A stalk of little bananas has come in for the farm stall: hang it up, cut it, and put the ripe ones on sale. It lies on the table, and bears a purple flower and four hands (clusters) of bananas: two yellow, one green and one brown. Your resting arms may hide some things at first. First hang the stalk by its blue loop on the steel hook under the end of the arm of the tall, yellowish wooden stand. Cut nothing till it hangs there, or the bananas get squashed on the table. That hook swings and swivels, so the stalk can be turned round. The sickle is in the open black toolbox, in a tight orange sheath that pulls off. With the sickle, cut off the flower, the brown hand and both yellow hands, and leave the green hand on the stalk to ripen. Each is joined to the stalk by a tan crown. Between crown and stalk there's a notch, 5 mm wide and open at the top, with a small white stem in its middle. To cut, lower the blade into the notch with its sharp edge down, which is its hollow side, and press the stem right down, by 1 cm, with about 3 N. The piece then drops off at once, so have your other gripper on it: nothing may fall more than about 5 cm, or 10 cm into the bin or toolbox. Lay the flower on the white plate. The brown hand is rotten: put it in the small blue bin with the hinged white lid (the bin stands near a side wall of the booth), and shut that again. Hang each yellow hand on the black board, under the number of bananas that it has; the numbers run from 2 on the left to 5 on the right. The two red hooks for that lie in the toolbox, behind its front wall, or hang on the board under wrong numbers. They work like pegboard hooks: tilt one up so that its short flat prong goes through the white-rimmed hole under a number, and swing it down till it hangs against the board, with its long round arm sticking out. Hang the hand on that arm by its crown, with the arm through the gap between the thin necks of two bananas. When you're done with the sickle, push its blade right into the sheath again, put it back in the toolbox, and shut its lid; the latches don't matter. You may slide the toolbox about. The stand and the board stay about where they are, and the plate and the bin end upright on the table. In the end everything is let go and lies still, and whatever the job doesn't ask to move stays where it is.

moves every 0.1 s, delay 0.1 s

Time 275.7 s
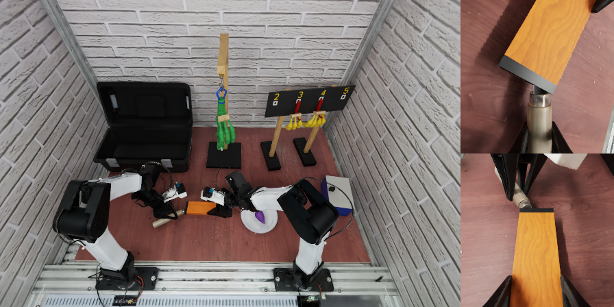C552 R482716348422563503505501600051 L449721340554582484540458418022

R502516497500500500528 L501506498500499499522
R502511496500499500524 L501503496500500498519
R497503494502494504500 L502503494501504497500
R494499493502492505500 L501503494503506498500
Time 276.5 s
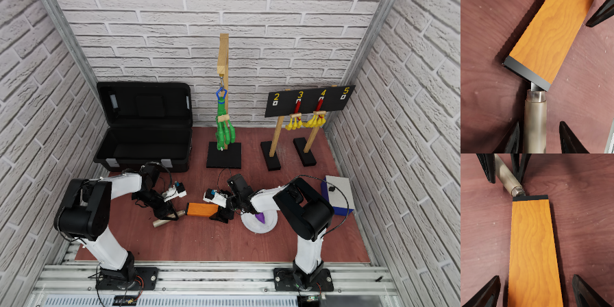C552 R486721349426567507512503599077 L449722341555582486544457421043

R541432490501501503500 L499491493515506521500
R549444479496512497500 L497488495521505530500
R559460470490522492500 L495486497523503533500
R568475470486532490500 L492489500524501534500
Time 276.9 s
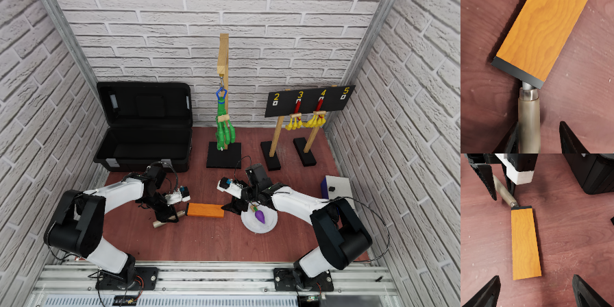C552 R500700350425564517521498598077 L449720339537593496544479413043

R574481475485539489500 L490492501524500535500
R579486482485544490500 L488493502525499536500
R580490483485546491500 L487490504526498536500
R581491483486547492500 L488491505520497525500
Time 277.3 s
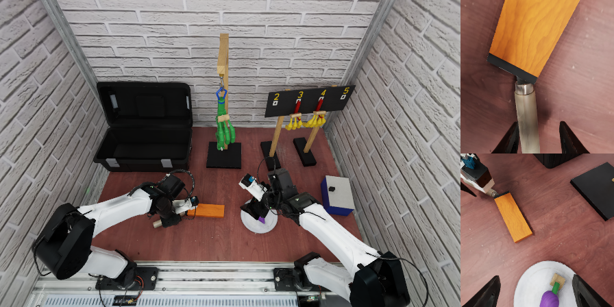C552 R522690345442571539557502582077 L448719337502599517540515410043

R580490482487547493500 L488491506513496515500
R578483481489547494500 L489494504506496507500
R576474481492546495500 L493496501502498504500
R573466478494545495500 L496497498
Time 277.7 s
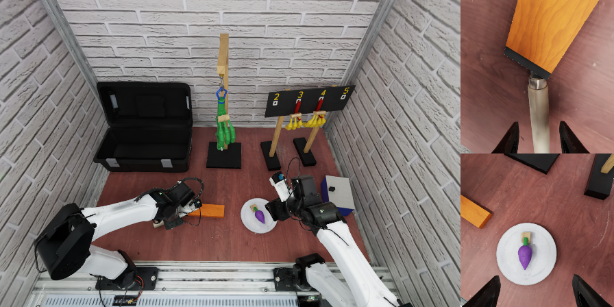C552 R547686343471579553590503544077 L446717339487594530539533414043

R571465475494544495500 L498498497
R546476478495530497500 L499498497
R524488484496516498500 L501498498
R505498488497505499500 L501498499
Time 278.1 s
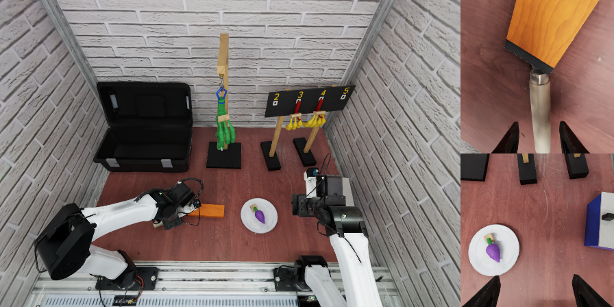C552 R567676339499582558600500502077 L445717339484594530539534414043

R501496493 L502498500
R500494497 L502497501
R499493498 L502498501
R498492500503499500500 L502498501
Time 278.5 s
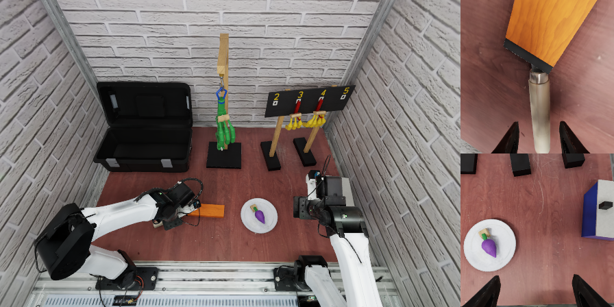C552 R568677337501584554600499499077 L445717338484594530539534414043

R498493500503499500500 L502498501
R499495501 L502499501
R500498501 L502499501
hold
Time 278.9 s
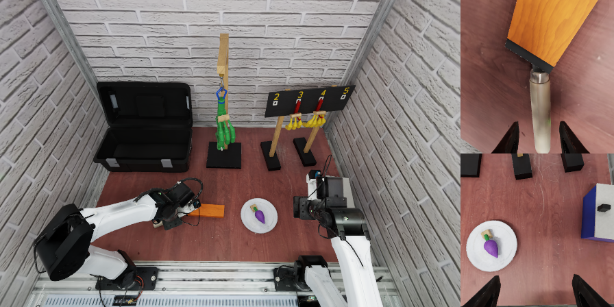C552 R568676336501583556600499500077 L445717338485594530539534414043

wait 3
L502506504500501497494
L502513507500502495494
L501519508500502495500
L498524506499501497500
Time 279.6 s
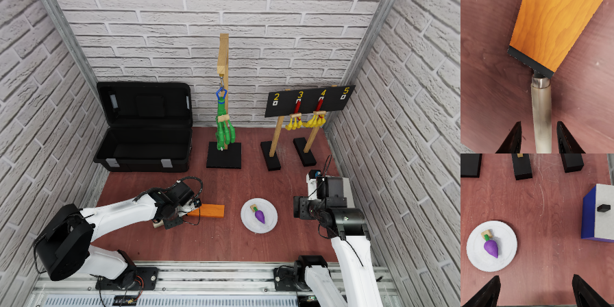C552 R568676337501583556600499500077 L446717340488594531539533414038

L498523504
L499522503
L498518502
L497516500
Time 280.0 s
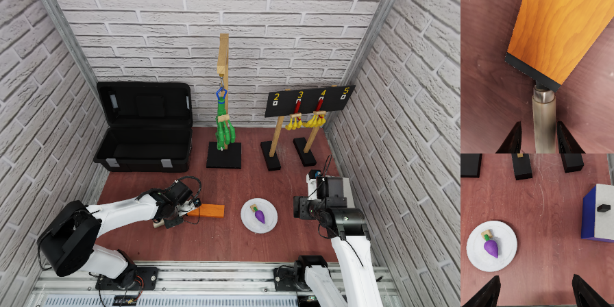C552 R568676337501583556600499500077 L446721342490595531539532414038

L497513499
L496512497
L496511497499500501462
L495511496498500502462
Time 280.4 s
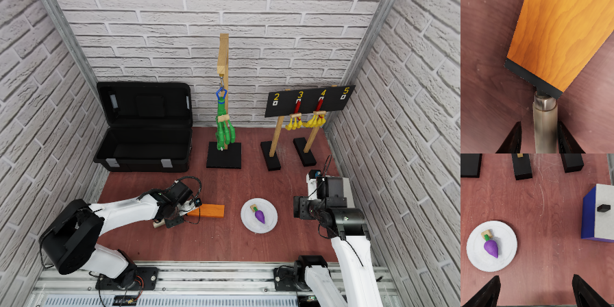C552 R568676337501583556600499500077 L447722343491594532539532414030

L495510496498500502478
L495510496498500502479
L495510496498500502479
L495495496
L495480496
L495465501
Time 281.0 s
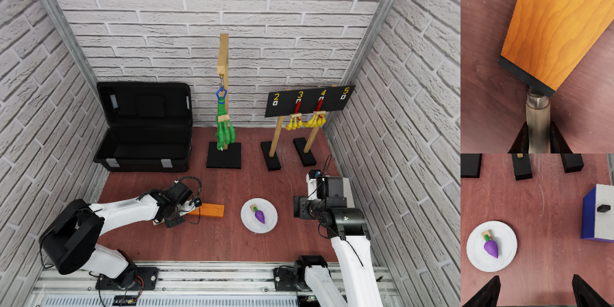C552 R568676337501583556600499500077 L447722343491595531539532414022

L496450507499501501490
L497438526502503498490
L497433540503505496490
L492433548504507497490
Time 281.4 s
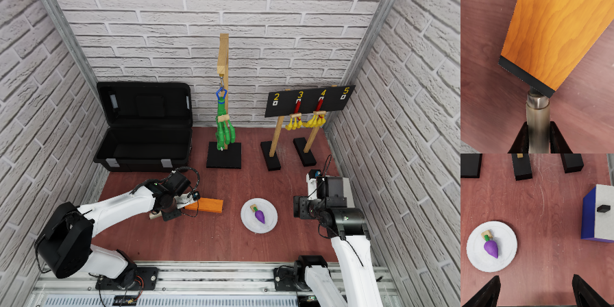C552 R568676337501583556600499500077 L445710347490595530538531413022

L490437549503510498490
L486445547502511499490
L483450547502512500490
L479453550504513500490
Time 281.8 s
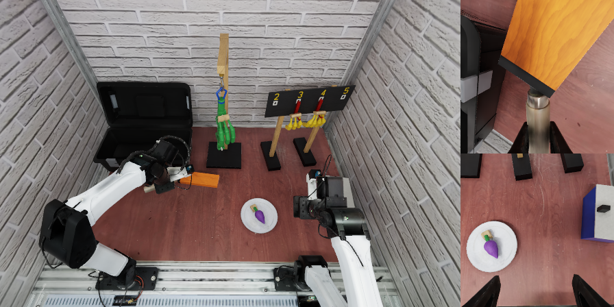C552 R568676337501583556600499500077 L439692366493593536535536413022

L478454553505513500490
L474459555506513500490
L472463556507513501490
L468470556507513502490
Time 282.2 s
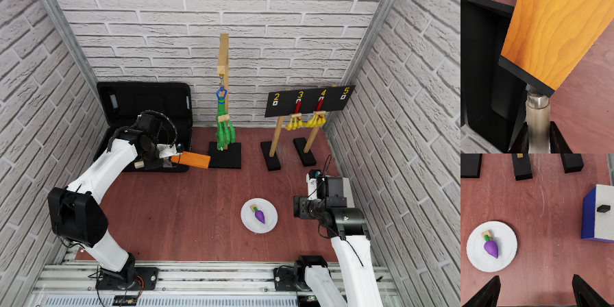C552 R568676337501583556600499500077 L429680384495591541528540413022

L465473556508513502490
L462479556509512503490
L459483555509512503490
L457488554510512504490
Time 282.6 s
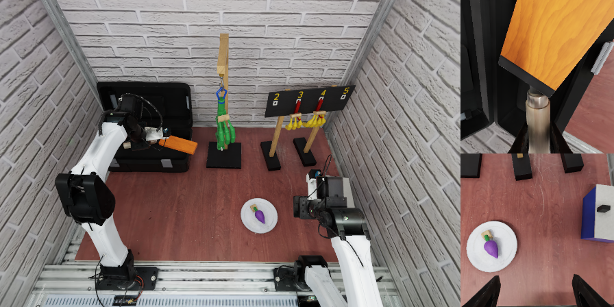C552 R568676337501583556600499500077 L414676403494589546519546413022

L455491554510511504490
L453497551511511505490
L452499551512510505490
L465511539507509503490
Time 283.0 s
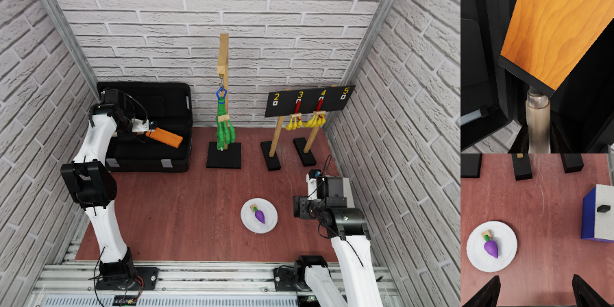C552 R568676337501583556600499500077 L395679418492586550511551414022

L478519531504508501490
L496530519499507499490
L505537513496505497490
L508541510495504496490
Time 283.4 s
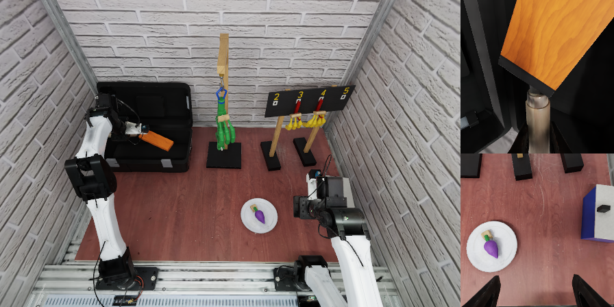C552 R568676337501583556600499500077 L385691424492588547506548412022

L508545509494503495490
L508541508496502496490
L508537507499502496490
L508529507502502497490
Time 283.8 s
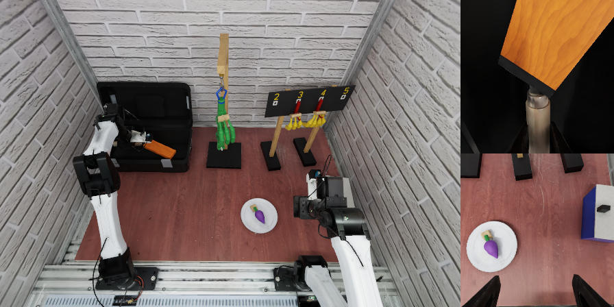C552 R568676337501583556600499500077 L385708424495592538506538408022

L508526509504502497490
L508518512505502498490
L507512512506501498490
L507510511505501498490
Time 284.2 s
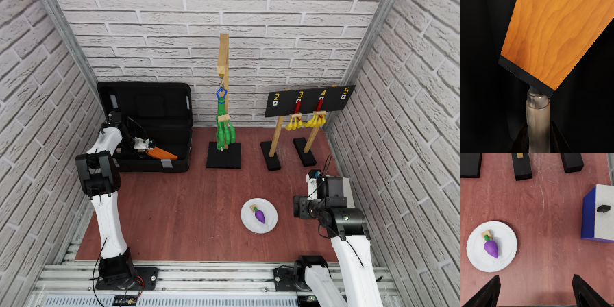C552 R568676337501583556600499500077 L385718423496593537505537407022

L505512509504501499490
L504508507
L503506506
L502504505
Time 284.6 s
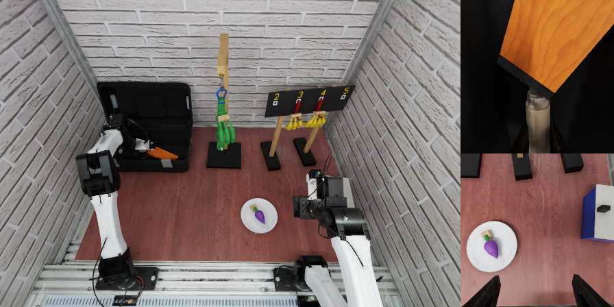C552 R568676337501583556600499500077 L386720425498592539505540408022

L502504504
L502503504
L502503504
L502502503
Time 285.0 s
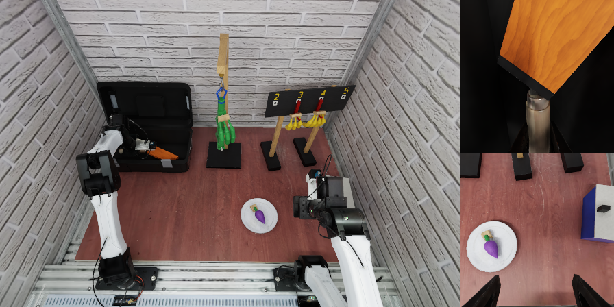C552 R568676337501583556600499500077 L386720425498592540505540409022

L502502503
L501501502
hold
hold
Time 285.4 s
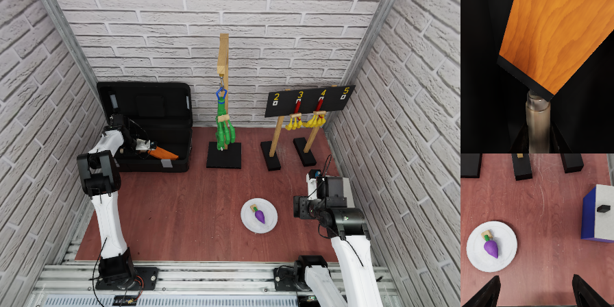C552 R568676337501583556600499500077 L387721426498591541505541409022

hold
hold
L500500499499499500521
L500500499499499500521
L500500499499499499518
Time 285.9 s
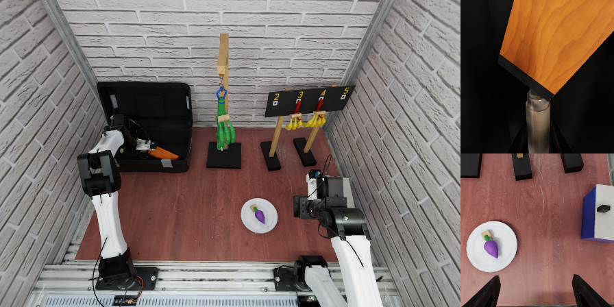C552 R568676337501583556600499500077 L386721426497591541505541409032

L501498498
L501498497
L501498497
L501498497
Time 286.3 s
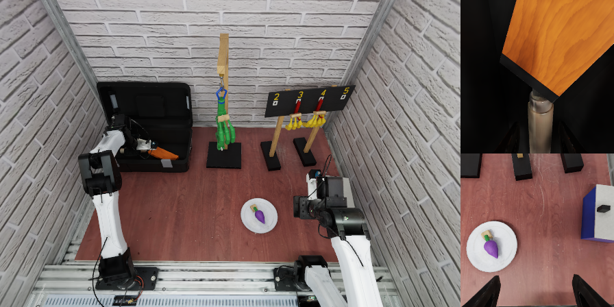C552 R568676337501583556600499500077 L386721427496591541505541409042

L501498497
L502482498
L501465499
L501450501502501500500
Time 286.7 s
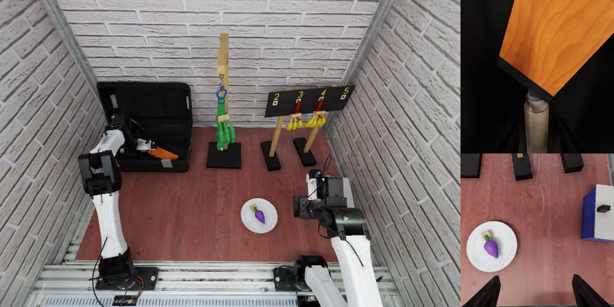C552 R568676337501583556600499500077 L387720426497592539506539408042

L501444500503501500500
L501443496505501501500
L501439494507500501500
L501431495511500502500
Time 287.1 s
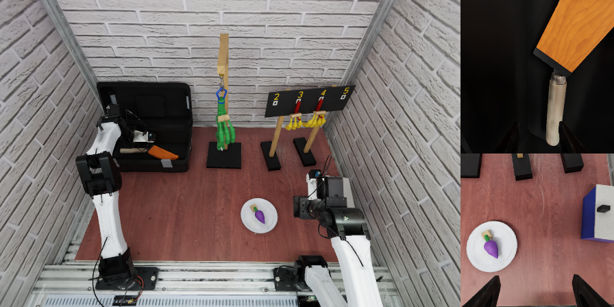C552 R568676337501583556600499500077 L387708427498591541505541409042

L500418499515500503500
L499409502518500504500
L499408503519500504500
L504425507520487494500
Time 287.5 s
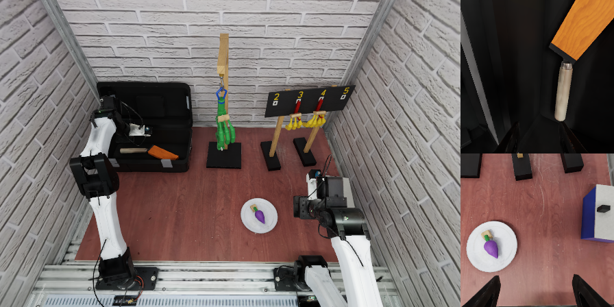C552 R568675337501583556600499500077 L387692427496587549505549413042

L508442510521474483500
L511455514523465473500
L514460518525460467500
L516457523527460464500
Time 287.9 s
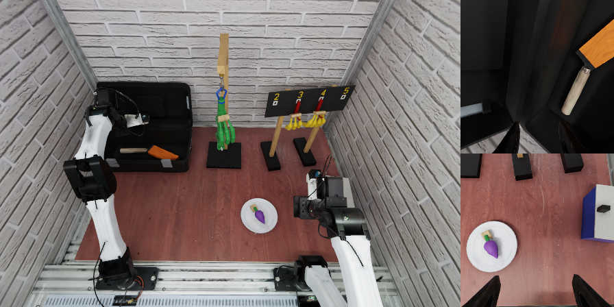C552 R568675337501583556600499500077 L388682429494581559532557425042

L515449526529459462500
L513444526531460460500
L512441524531461458500
L511441522531463455505
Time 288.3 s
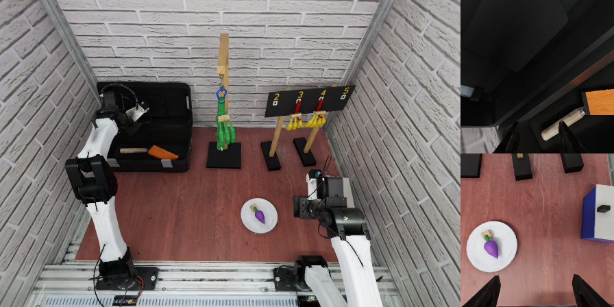C552 R568675337501583556600499500077 L394680434495572570576548456042

L511440523531464454505
L512440522531467452500
L512439521531469451500
L512438519530471450500
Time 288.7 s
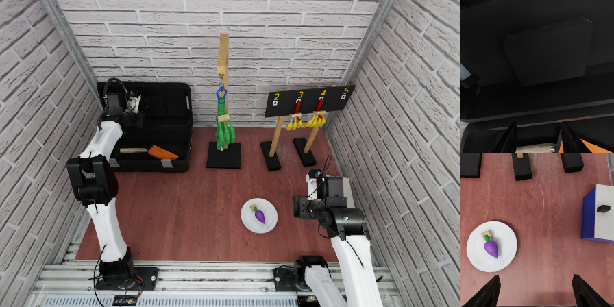C552 R568675337501583556600499500077 L398675441495559581599514496046

L511436519530473449500
L511435518530476448500
L511437517530478447500
L511442516528480445505
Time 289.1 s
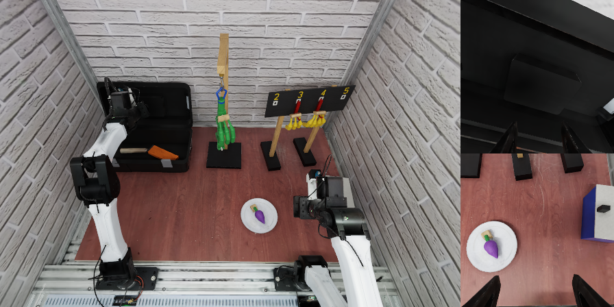C552 R568675337501583556600499500077 L403668448497544590591464521046

L512445516528483444505
L512449516527486443500
L511456516525488443500
L511465517523491442500
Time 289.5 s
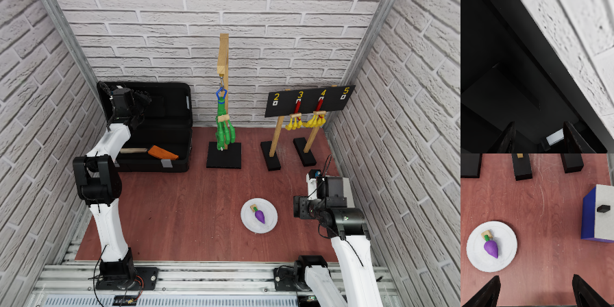C552 R568675337501583556600499500077 L407656453498525597554419522051

L511470517522493442500
L508472512518495458500
L503468506515496475500
L499464501514497488500
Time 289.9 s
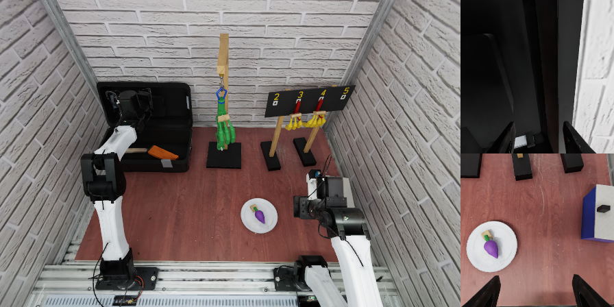C552 R568675337501583556600499500077 L411657458501515599507401515051

L496463499513497495500
L496467499511497498500
L497471498510497500500
L497474498509497501500
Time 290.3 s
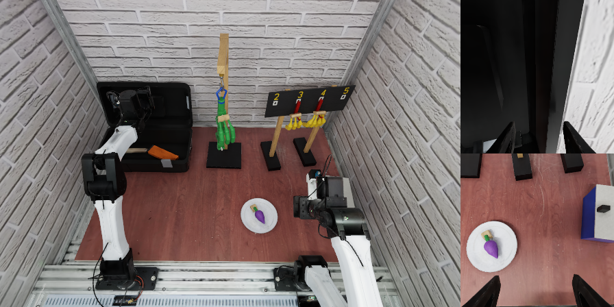C552 R568675337501583556600499500077 L411653458501510599499401510051

L498479498507498501500
L499485498504499501500
L501489498
L501492498
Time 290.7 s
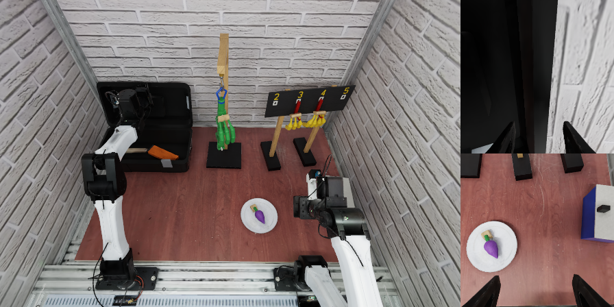C552 R568675337501583556600499500077 L410649459498504600499400504051

L501494498
L501495498
L501495498
L501495498
L501495498
L501495498
L501496498
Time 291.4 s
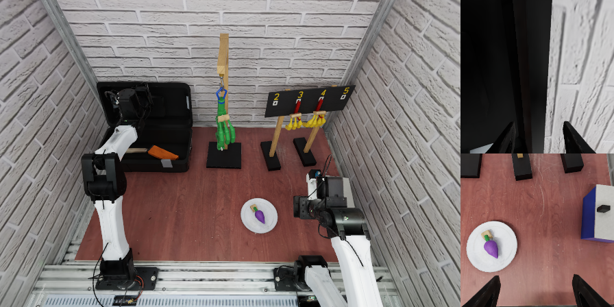C552 R568675337501583557600499500077 L410648459498504600500400504051

hold
hold
L500504501
L500505501
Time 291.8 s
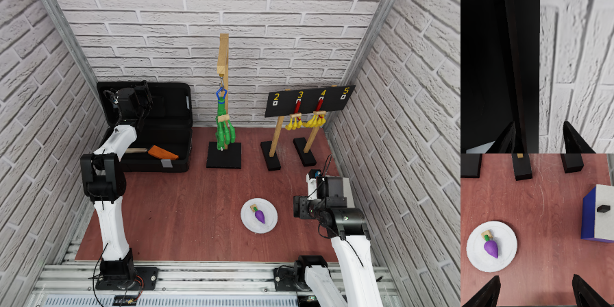C552 R568675337501583557600499500077 L410646458498503600500400503051

L500504501
L500504501
L500503501
L500503501
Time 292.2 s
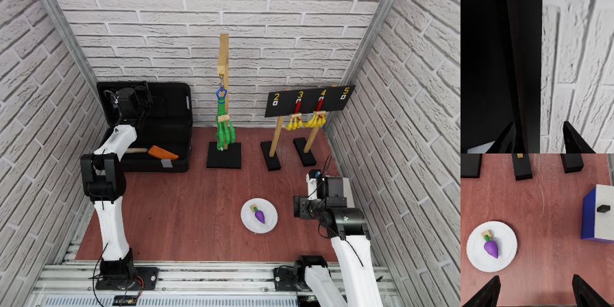C552 R568675337501583557600499500077 L410647458498503600500400503051

L500502501
L500503501
L500504505499500500500
L500506509497500500500
L500508512496500500500
L500519514494500500500
